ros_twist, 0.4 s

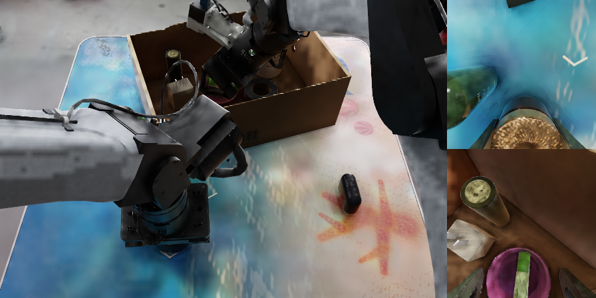R 500 32 40, 31 52 -80, 85 -52 0, 81. L 209 92 25, 28 3 -96, 8 -100 -1, 54. Camera -81 21 554, 63 0 -78, 1 -100 0

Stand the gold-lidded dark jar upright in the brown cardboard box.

right_twist: {linear: {x: -0.041, y: -0.032, z: 0.132}, angular: {x: -0.07, y: 0.07, z: -0.20}}
right_gripper: {position: 0.082}
left_twist: {linear: {x: 0.023, y: -0.021, z: 0.073}, angular: {x: -0.09, y: -0.11, z: 0.00}}
left_gripper: {position: 0.039}
